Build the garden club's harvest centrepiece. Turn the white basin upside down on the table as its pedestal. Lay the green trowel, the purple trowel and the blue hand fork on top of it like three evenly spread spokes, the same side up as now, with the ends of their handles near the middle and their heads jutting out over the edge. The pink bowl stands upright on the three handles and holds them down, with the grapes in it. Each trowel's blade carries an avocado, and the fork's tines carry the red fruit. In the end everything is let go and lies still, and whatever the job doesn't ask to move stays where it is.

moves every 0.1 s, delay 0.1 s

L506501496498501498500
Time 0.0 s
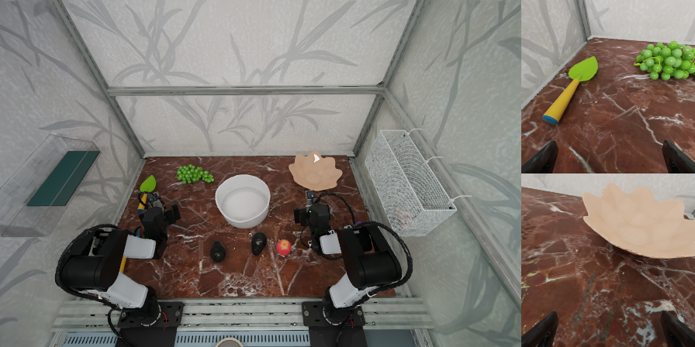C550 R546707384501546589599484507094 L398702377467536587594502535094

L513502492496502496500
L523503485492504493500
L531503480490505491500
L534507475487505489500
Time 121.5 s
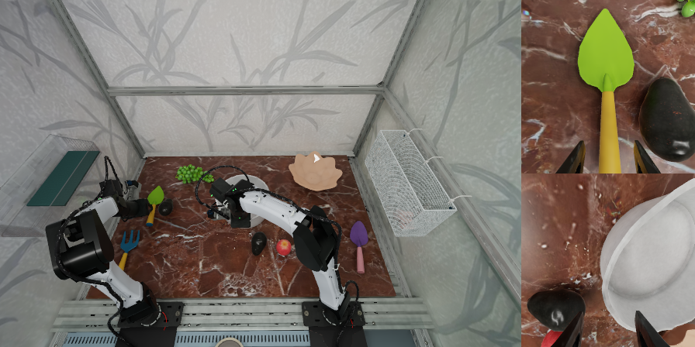C550 R480698355500596527496473596047 L380707377508586551598483513044

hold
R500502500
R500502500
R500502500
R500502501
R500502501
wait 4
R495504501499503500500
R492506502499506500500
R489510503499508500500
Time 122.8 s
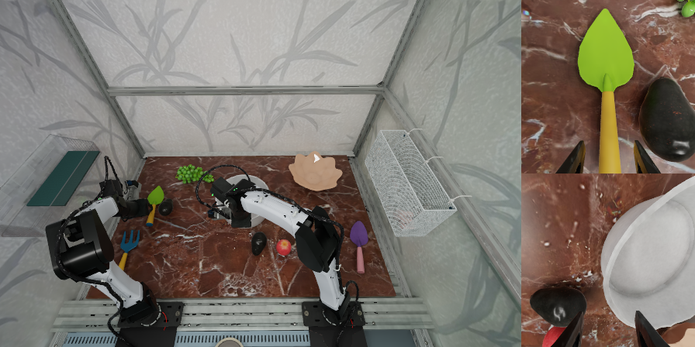C550 R480697354500597526497474596047 L380707377508586551598483513044

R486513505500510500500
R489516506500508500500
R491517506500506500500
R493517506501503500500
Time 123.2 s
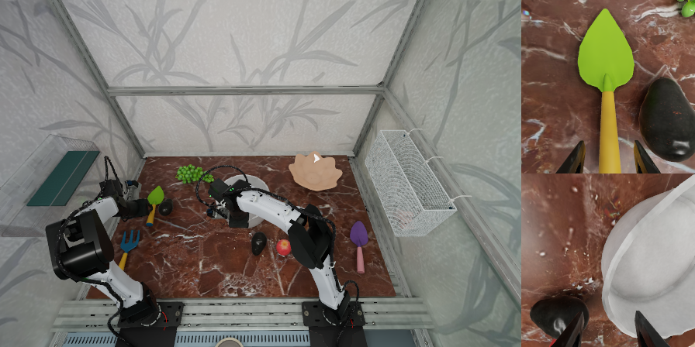C550 R478701356503597524503476597047 L380707377508586551598483513044

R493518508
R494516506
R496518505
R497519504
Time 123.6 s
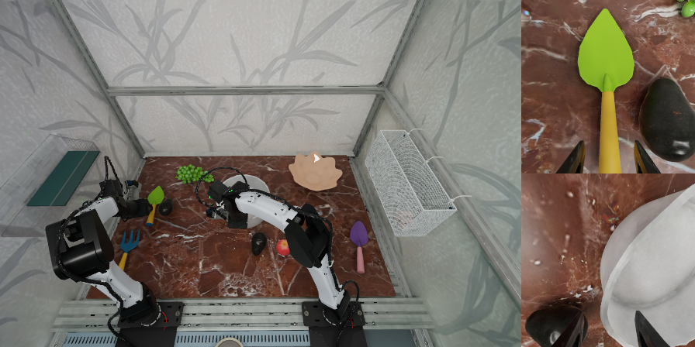C550 R477704357502597524505475597047 L380707377508586551598483513044

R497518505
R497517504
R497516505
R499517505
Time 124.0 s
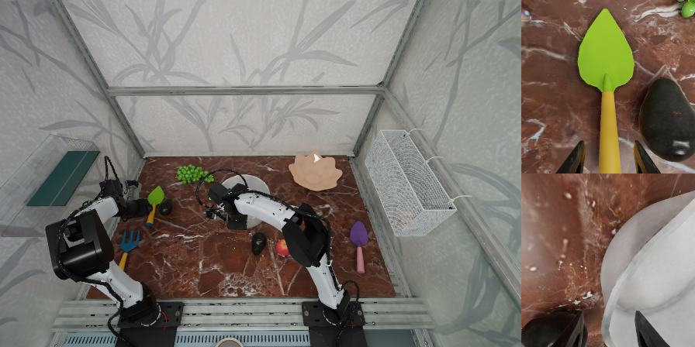C550 R476707357502597525505475597047 L380707377508586551598483513044

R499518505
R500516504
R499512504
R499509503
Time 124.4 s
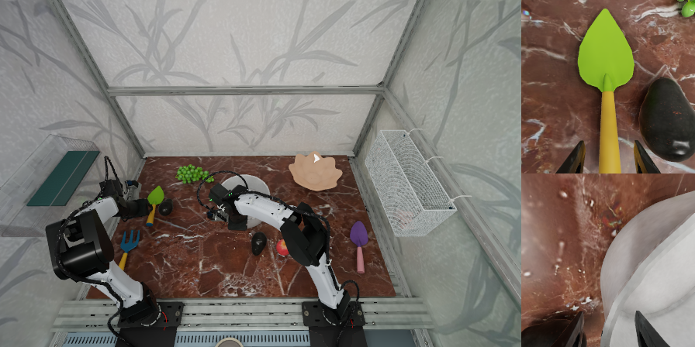C550 R476710358502597525505475597047 L380707377508586551598483513044

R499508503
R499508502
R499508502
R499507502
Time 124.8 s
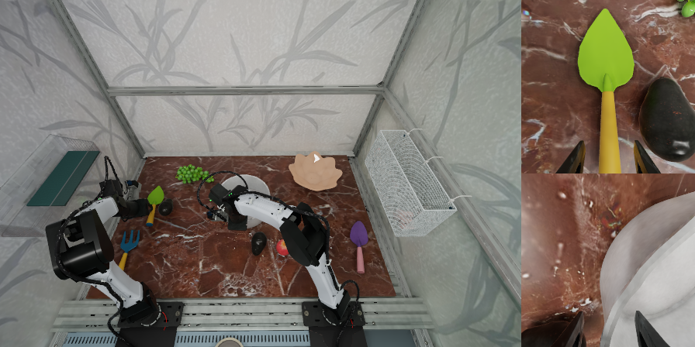C550 R476710358502597525505475597047 L380707377508586551598483513044

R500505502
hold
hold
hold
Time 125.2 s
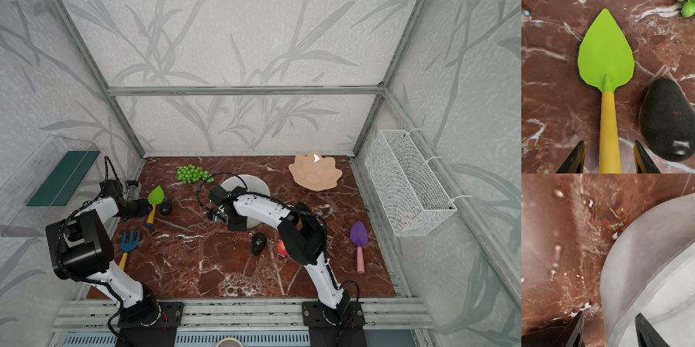C550 R476712358503597525505475597047 L380707377508586551598483513044

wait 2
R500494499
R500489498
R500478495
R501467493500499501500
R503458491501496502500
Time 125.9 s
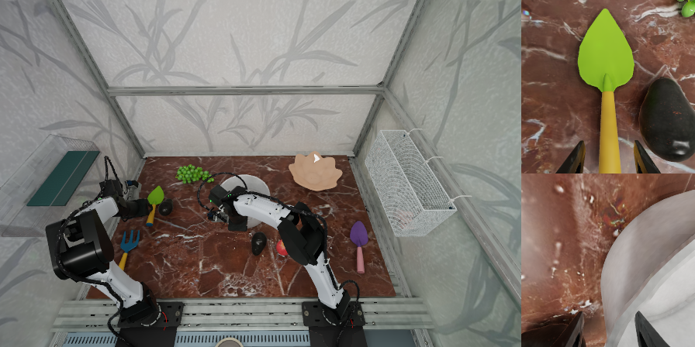C550 R477711358504597524505476597047 L380707377508586551598483513044

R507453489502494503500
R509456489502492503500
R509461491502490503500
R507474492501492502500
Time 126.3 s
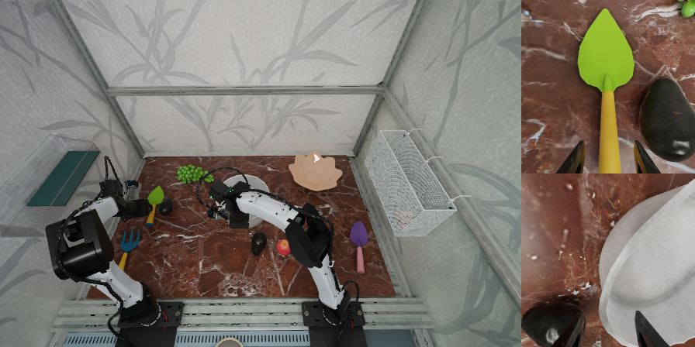C550 R478703357502597526501474597047 L380707377508586551598483513044

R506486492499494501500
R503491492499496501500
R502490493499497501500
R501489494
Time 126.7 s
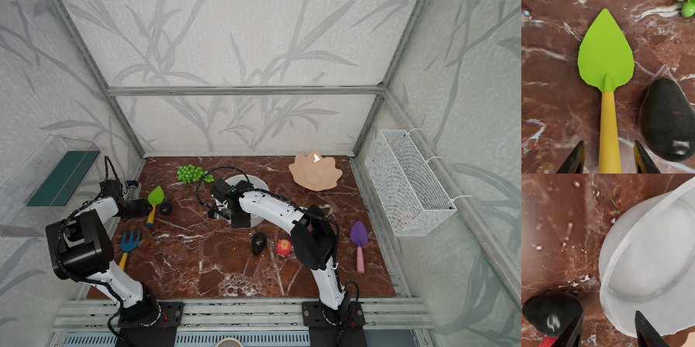C550 R480700356502596526497474596047 L380707377508586551598483513044

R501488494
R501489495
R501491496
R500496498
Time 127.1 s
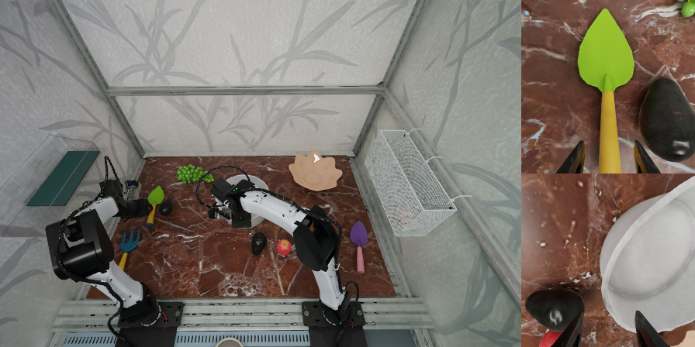C550 R480698355500596526496474596047 L380707377508586551598483513044

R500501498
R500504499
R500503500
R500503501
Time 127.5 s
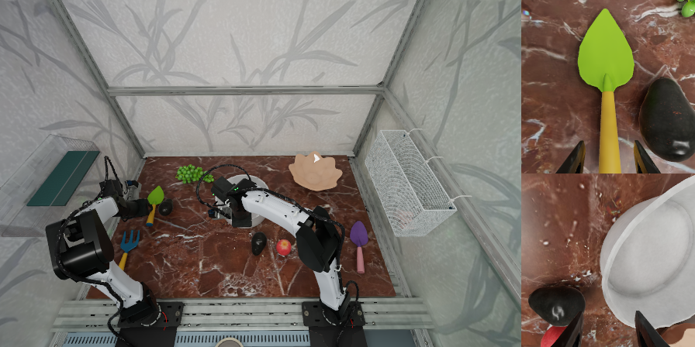C550 R480697355499596526495474596047 L380707377508586551598483513044

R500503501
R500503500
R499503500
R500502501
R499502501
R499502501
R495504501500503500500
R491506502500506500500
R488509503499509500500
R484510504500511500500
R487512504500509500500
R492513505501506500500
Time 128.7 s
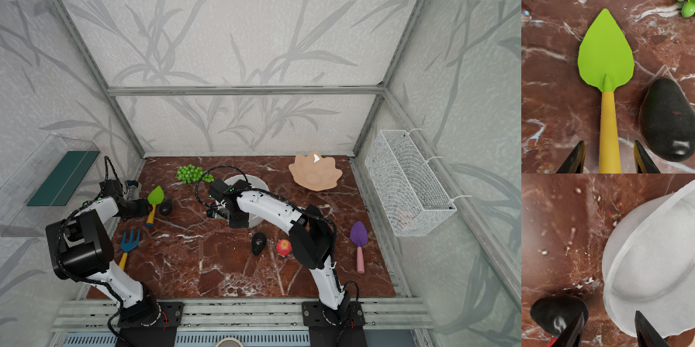C550 R478701355502597524502476597047 L380707377508586551598483513044

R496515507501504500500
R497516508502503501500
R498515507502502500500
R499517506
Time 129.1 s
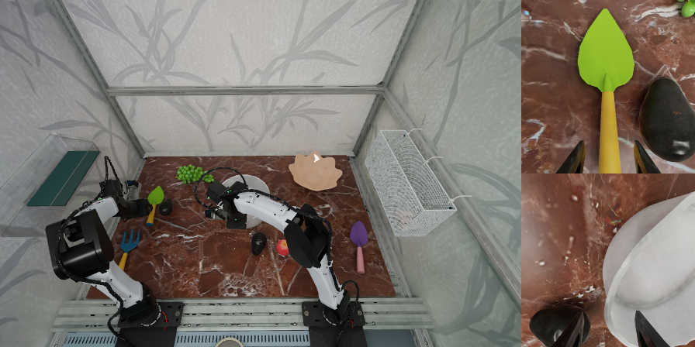C550 R476704356502597524504476597047 L380707377508586551598483513044

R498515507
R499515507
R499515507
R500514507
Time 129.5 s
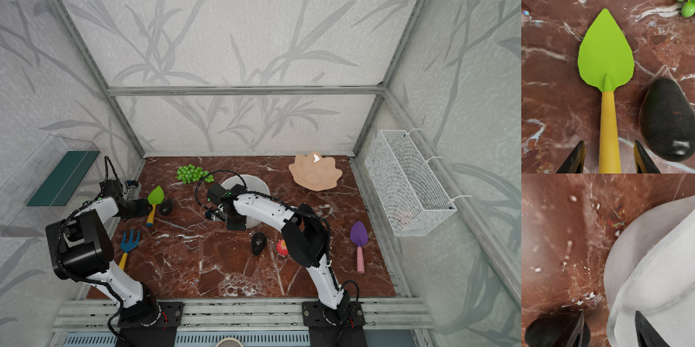C550 R476707356502597524504476597047 L380707377508586551598483513044

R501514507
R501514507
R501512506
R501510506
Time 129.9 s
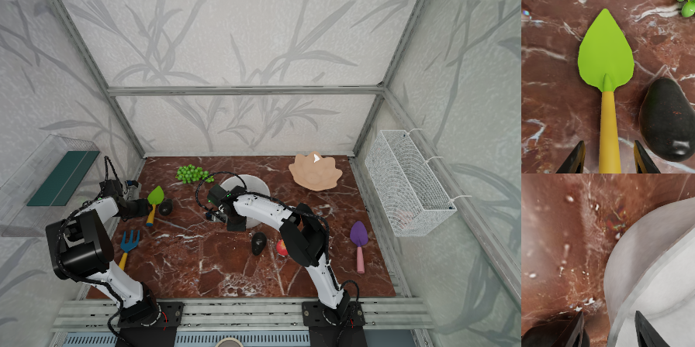C550 R475710357502597524505476597047 L380707377508586551598483513044

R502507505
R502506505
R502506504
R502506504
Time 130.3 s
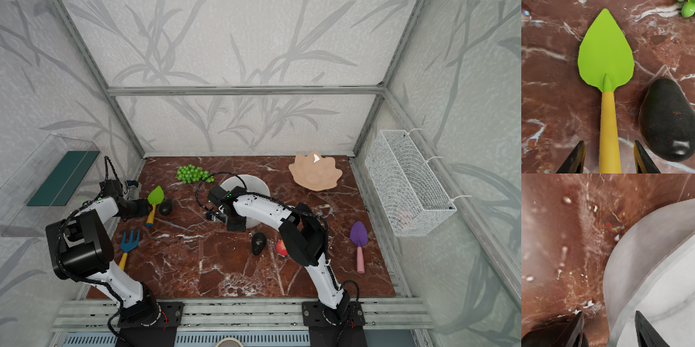C550 R475711357502597525505475597047 L380707377508586551598483513044

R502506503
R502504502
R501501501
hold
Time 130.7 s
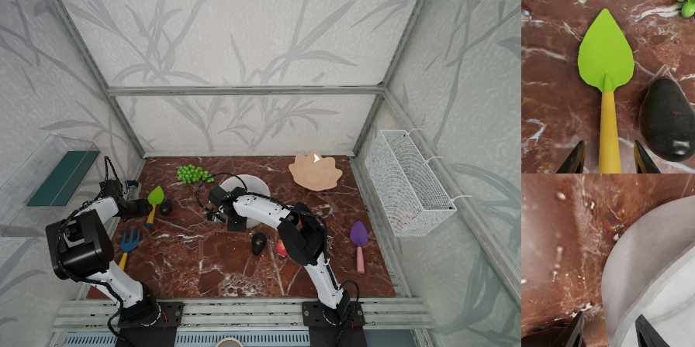C550 R476712358503597525505475597047 L380707377508586551598483513044

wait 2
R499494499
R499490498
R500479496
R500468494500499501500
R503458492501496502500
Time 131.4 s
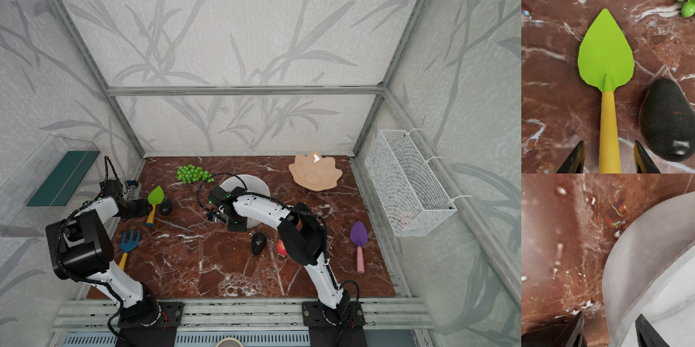C550 R477712358504597524505476597047 L380707377508586551598483513044

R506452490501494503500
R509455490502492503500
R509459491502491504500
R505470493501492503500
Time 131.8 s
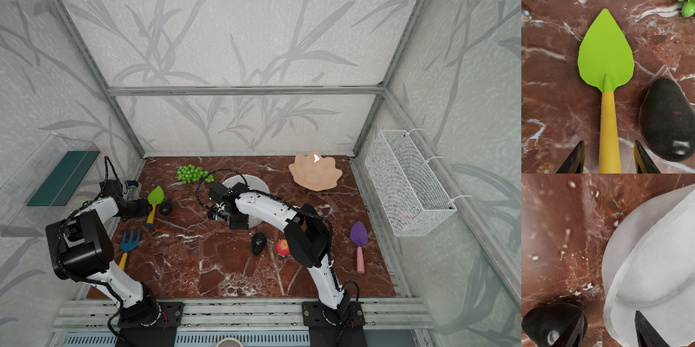C550 R478704356503597525501475597047 L380707377508586551598483513044

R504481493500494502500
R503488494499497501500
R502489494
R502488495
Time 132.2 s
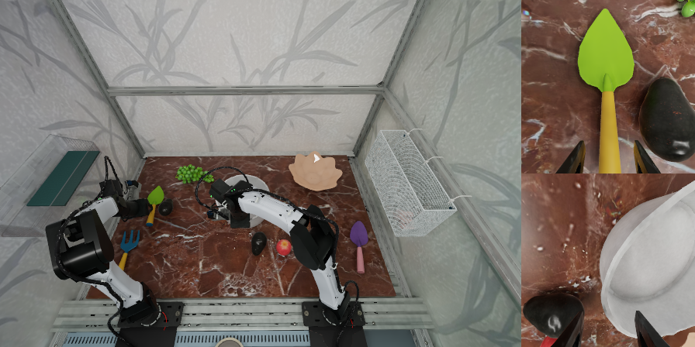C550 R479700356502596526496474596047 L380707377508586551598483513044

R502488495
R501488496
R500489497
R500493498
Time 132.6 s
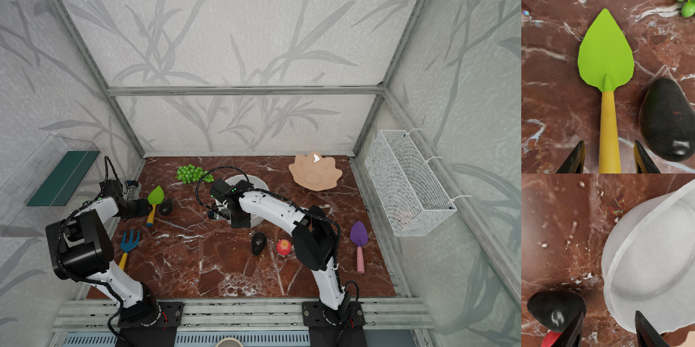C550 R480699355501597526496474597047 L380707377508586551598483513044

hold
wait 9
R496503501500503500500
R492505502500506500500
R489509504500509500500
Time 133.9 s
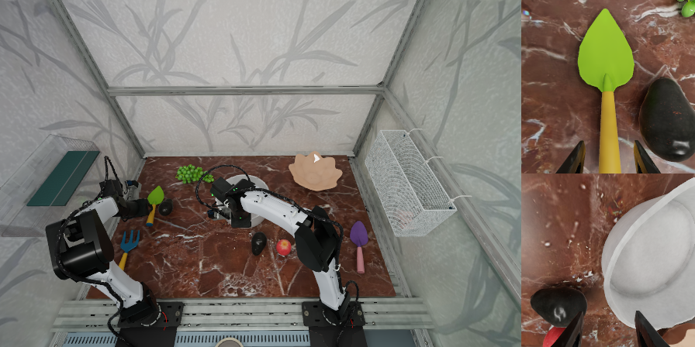C550 R480697354500597526497474597047 L380707377508586551598483513044

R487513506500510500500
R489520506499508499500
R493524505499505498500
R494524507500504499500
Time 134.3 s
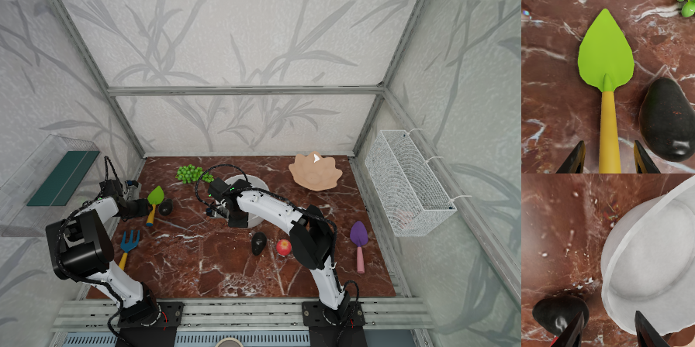C550 R478700355501597525504475597047 L380707377508586551598483513044

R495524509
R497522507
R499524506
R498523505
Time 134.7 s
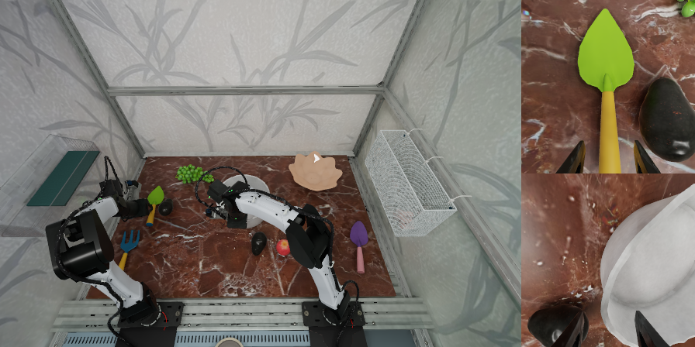C550 R476703356501597525505475597047 L380707377508586551598483513044

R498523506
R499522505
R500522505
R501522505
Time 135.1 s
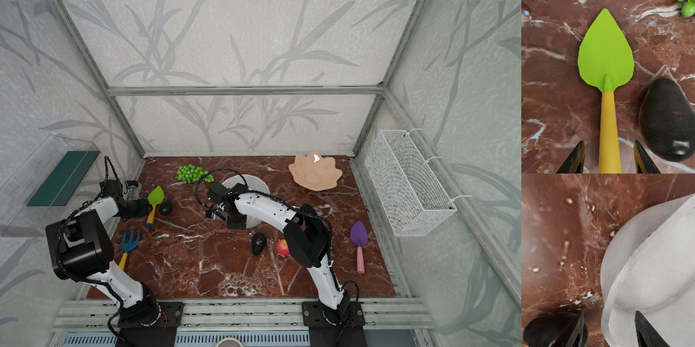C550 R476706357500597525505475597047 L380707377508586551598483513044

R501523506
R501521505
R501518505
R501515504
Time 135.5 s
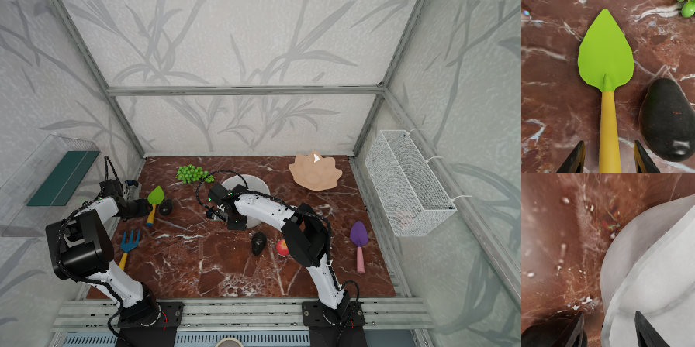C550 R475708358500597525505475597047 L380707377508586551598483513044

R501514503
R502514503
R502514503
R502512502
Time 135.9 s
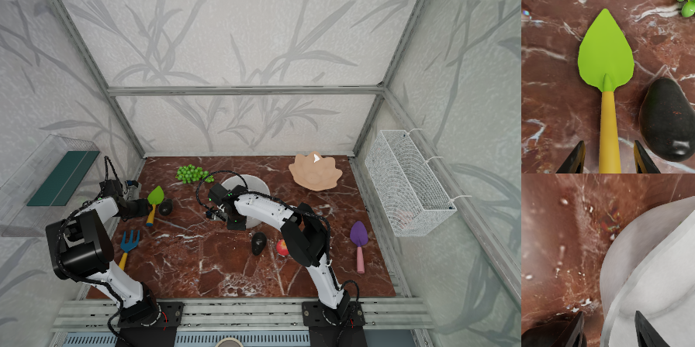C550 R475709358501597525506475597047 L380707377508586551598483513044

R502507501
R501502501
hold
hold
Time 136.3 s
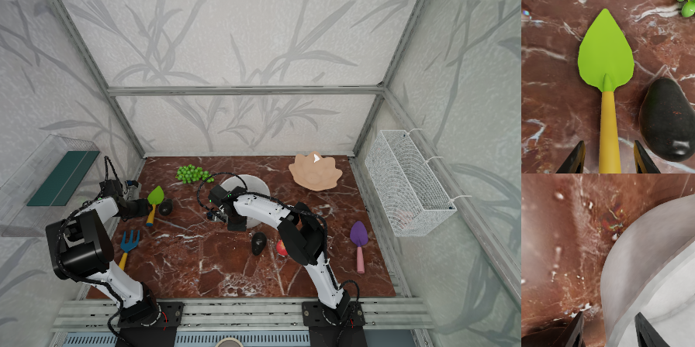C550 R476712358502597525505475597047 L380707377508586551598483513044

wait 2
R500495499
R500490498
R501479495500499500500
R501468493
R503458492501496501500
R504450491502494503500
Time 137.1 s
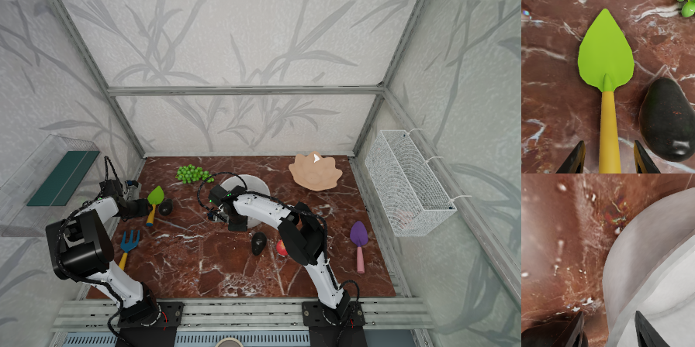C550 R477711357505597523505477597047 L380707377508586551598483513044

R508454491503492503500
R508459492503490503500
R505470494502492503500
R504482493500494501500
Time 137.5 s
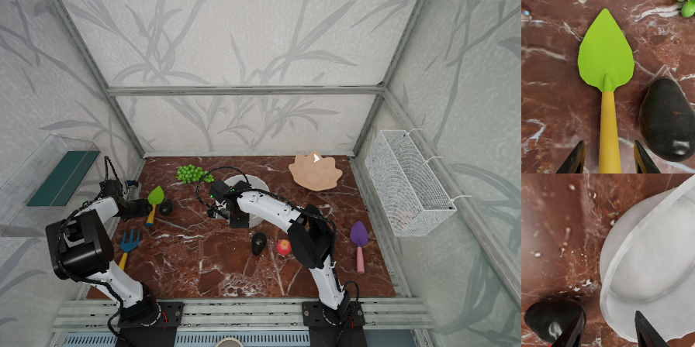C550 R479701356502597526501474597047 L380707377508586551598483513044

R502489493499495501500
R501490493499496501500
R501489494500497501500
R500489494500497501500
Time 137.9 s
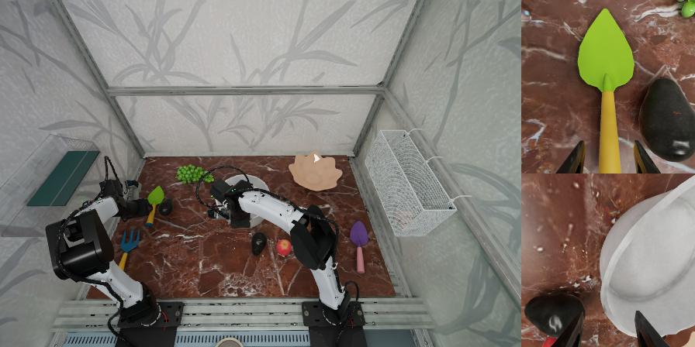C550 R479700356502597526498474597047 L380707377508586551598483513044

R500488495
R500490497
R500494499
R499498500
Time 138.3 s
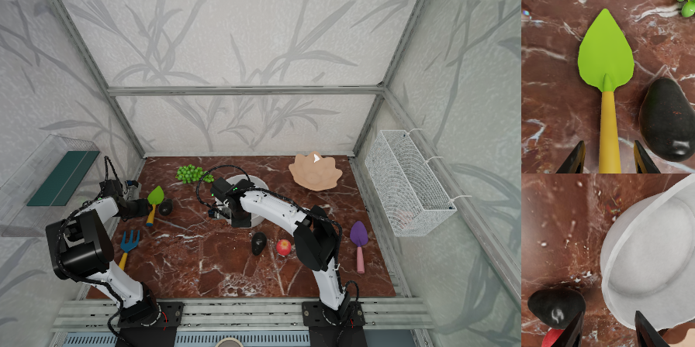C550 R480698355501597526497474597047 L380707377508586551598483513044

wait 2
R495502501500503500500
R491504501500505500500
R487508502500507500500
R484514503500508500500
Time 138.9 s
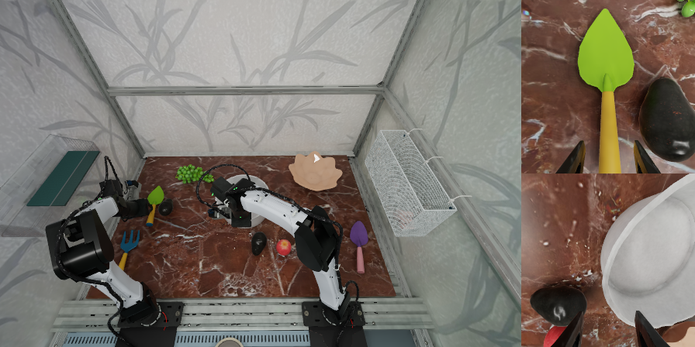C550 R480697355500597526498474597047 L380707377508586551598483513044

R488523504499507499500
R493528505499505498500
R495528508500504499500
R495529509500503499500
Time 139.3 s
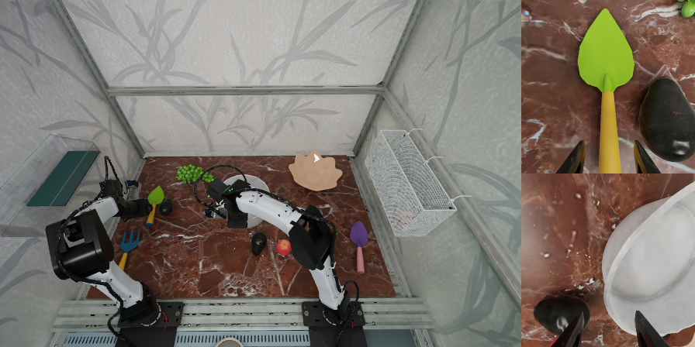C550 R477699355501597525502475597047 L380707377508586551598483513044

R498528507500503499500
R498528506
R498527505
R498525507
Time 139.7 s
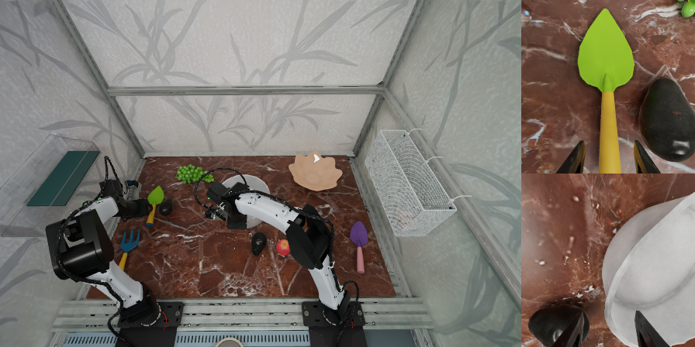C550 R476703356500597526503474597047 L380707377508586551598483513044

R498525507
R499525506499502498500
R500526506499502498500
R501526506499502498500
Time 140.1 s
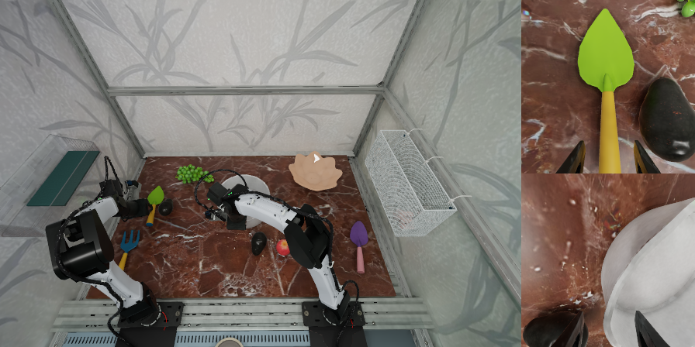C550 R475706357500596526503474596047 L380707377508586551598483513044

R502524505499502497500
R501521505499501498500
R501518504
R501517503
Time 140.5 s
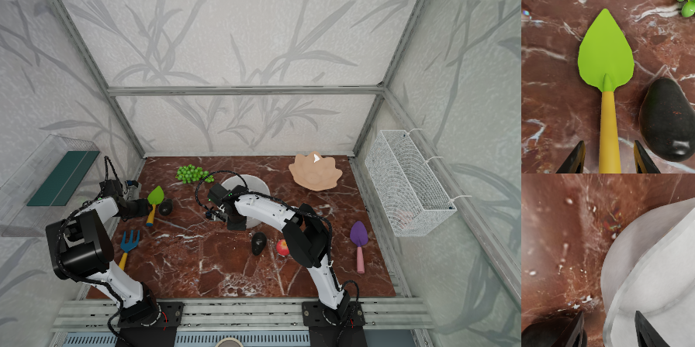C550 R475708357500596526504474596047 L380707377508586551598483513044

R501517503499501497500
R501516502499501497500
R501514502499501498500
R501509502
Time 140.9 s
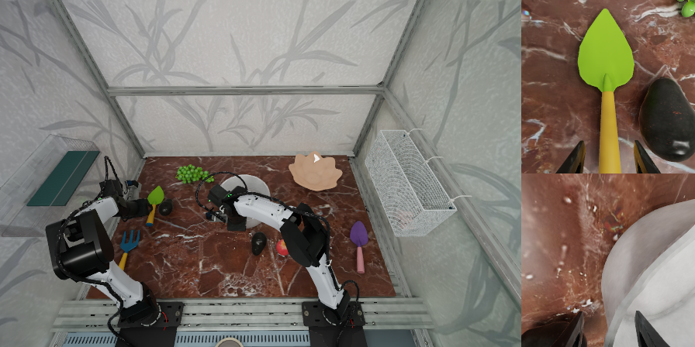C550 R475710357501597525503475597047 L380707377508586551598483513044

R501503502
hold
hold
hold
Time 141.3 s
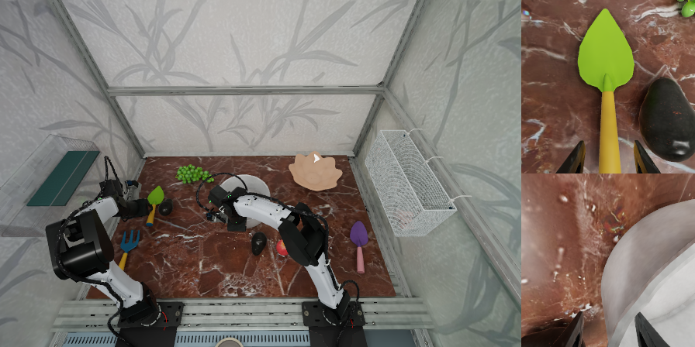C550 R475712358501597525504474597047 L380707377508586551598483513044

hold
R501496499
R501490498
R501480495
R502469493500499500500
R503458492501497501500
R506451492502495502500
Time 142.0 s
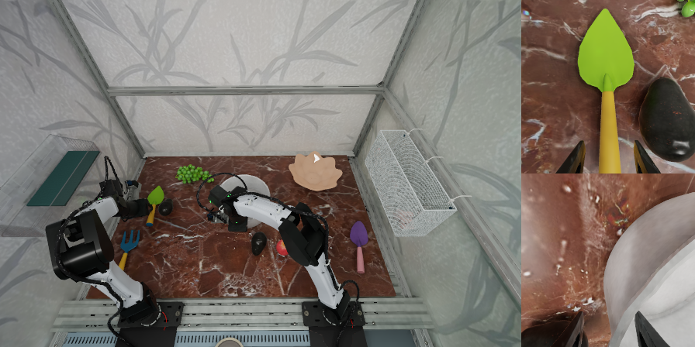C550 R477711357504597524503476597047 L380707377508586551598483513044

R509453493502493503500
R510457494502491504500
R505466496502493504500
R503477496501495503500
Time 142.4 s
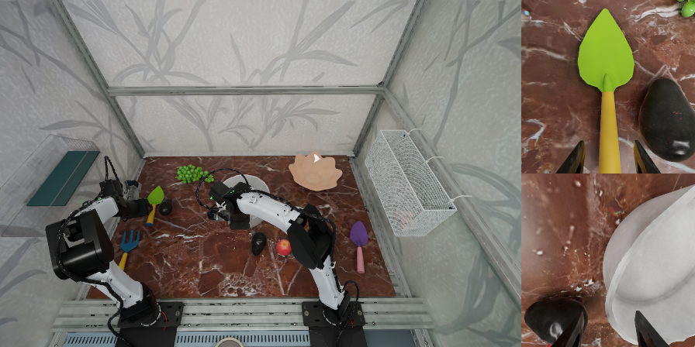C550 R479702355502597525499475597047 L380707377508586551598483513044

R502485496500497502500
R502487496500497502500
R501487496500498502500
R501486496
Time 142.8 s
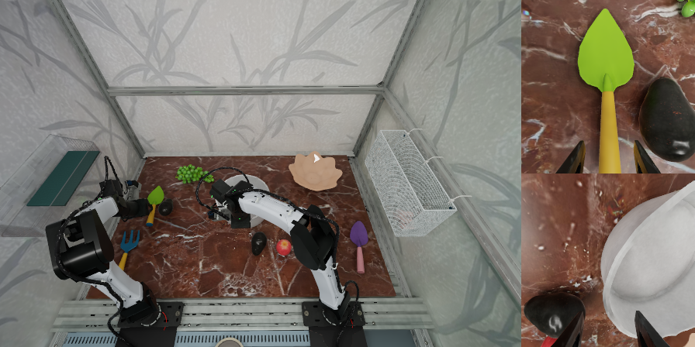C550 R480701355502597526496475597047 L380707377508586551598483513044

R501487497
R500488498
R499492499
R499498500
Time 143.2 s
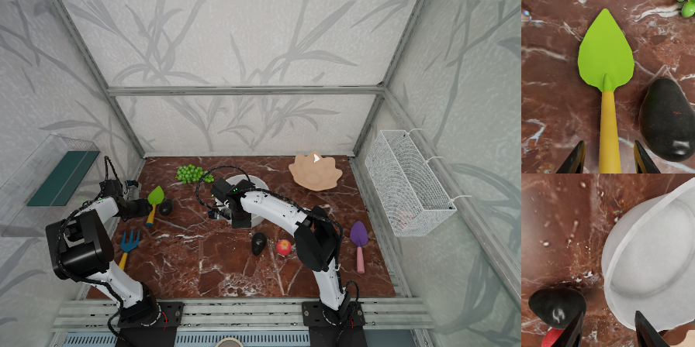C550 R480698354500597526496474597047 L380707377508586551598483513044

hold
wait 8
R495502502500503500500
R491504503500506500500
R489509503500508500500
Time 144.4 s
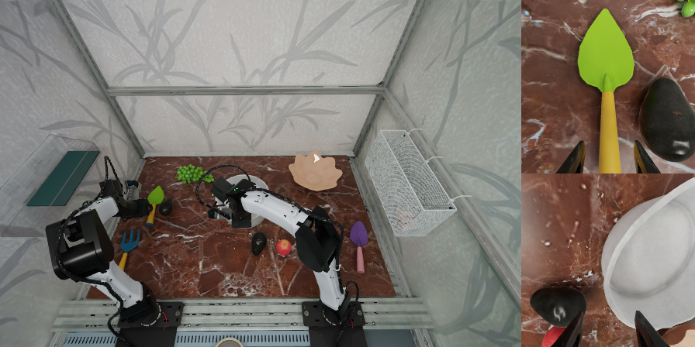C550 R479696355499596526496474596047 L380707377508586551598483513044

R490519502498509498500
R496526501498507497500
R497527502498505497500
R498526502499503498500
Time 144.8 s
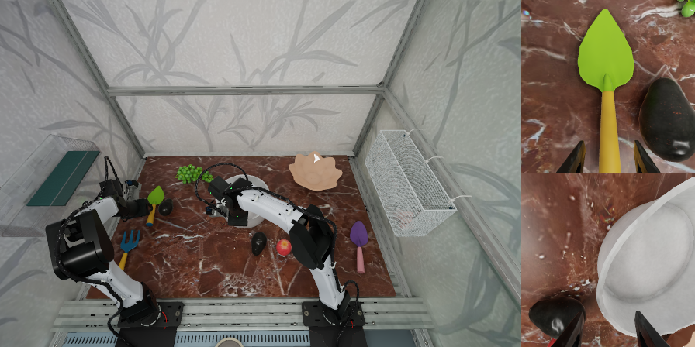C550 R477699357500597526503474597047 L380707377508586551598483513044

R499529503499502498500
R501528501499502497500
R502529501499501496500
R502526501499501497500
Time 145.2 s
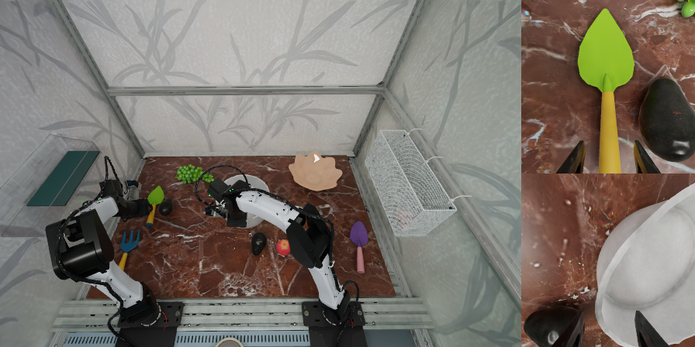C550 R476702358499597526504474596047 L380707377508586551598483513044

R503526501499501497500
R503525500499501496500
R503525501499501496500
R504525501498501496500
